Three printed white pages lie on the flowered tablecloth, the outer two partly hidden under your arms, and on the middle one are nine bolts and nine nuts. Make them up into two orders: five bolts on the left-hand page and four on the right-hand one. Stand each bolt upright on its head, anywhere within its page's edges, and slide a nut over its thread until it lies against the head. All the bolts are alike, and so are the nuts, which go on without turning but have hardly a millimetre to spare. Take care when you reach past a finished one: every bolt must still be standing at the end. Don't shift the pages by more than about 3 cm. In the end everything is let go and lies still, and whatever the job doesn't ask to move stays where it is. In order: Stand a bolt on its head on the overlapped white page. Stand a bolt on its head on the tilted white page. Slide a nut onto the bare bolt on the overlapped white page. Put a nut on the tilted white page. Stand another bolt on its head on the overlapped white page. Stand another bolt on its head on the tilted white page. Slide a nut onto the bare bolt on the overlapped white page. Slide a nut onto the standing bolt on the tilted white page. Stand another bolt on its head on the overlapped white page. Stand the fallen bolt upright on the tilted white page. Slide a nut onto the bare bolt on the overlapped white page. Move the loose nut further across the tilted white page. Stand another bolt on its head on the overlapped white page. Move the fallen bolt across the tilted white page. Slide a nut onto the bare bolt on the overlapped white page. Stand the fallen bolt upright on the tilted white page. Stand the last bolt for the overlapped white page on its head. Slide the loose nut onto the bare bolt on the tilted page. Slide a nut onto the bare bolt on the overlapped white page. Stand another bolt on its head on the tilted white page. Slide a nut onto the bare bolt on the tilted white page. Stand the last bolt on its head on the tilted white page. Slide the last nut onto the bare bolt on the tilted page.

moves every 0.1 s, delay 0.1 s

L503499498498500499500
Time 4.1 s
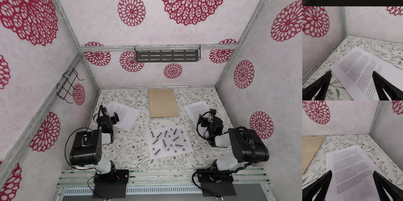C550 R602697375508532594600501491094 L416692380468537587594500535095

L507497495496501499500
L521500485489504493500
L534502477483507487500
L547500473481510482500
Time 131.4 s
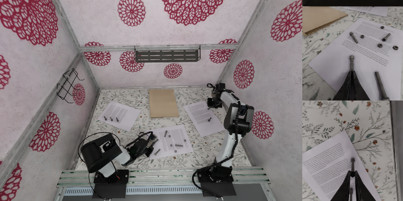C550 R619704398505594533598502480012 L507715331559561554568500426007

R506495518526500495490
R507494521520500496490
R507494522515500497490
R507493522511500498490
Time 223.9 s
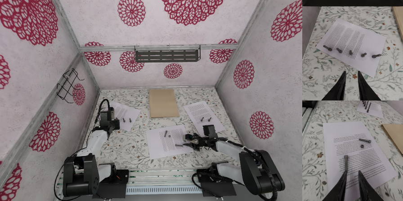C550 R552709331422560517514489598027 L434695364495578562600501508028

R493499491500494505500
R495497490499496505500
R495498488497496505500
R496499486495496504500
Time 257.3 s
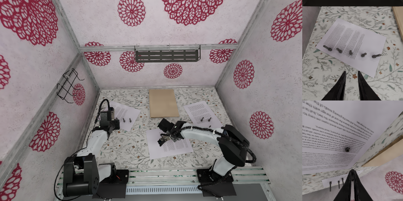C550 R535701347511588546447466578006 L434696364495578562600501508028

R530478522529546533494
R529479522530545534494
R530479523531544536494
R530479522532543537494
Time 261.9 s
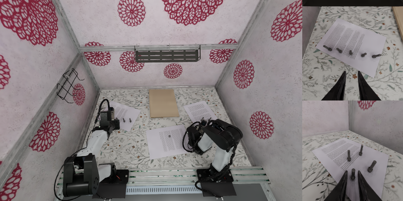C550 R593707358553526581584500446026 L434696364495578562600501508028

R488493486486491495505
R477498481477481493500
R460501479472469493500
R451508476468460492500
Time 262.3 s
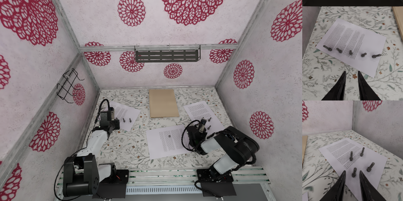C550 R588701357545531584589496454032 L434696364495578562600501508028

R443513475468454491500
R439512476470450492500
R433509477474447493500
R428502479478446496500
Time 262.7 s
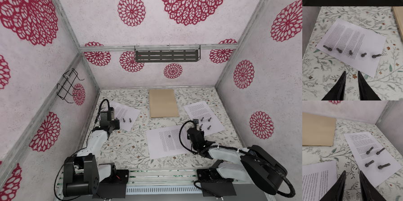C550 R573701352509551586599485498032 L434696364495578562600501508028

R425498479483444499500
R424495479487443501500
R425496477491442504500
R425496477493442506500
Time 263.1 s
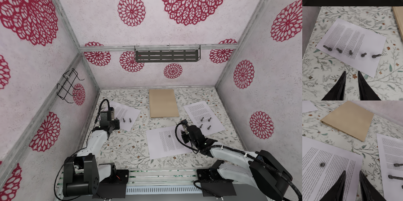C550 R553702348469565569586487550032 L434696364495578562600501508028

R434503483496447509500
R440504489500451512500
R459505496501467511500
R475504501502481508500
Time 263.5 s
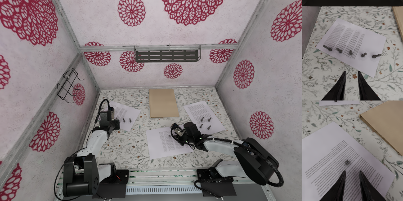C550 R538710344442571539555498584032 L434696364495578562600501508028

R483493505504490507500
R486488506505494506500
R488486505504495505500
R489487505504496505500
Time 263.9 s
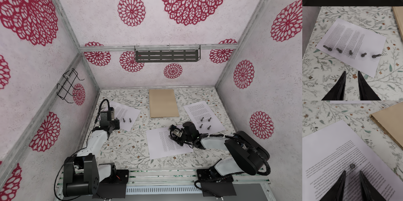C550 R535713343437570533546500589032 L434696364495578562600501508028

R490488504503497504500
R491488504503497504500
R492490504502498504500
R494493503502498503500
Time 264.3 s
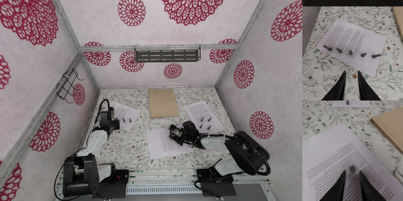C550 R533711344435568533545499590032 L434696364495578562600501508028

R497496501
hold
hold
hold
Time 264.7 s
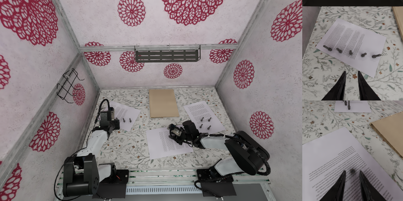C550 R532710344433566533543499590032 L434696364495578562600501508028

hold
R500500502499503500500
R500501503499505500500
R499503503498505500500
R499504504498506499500
R500508503497505498500
R500511501497504497500
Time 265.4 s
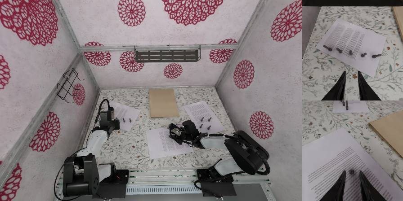C550 R532710345433566534546500589032 L434696364495578562600501508028

R500513501496503497500
R501514500496503497500
R500512501497503497500
R501510501497502497500
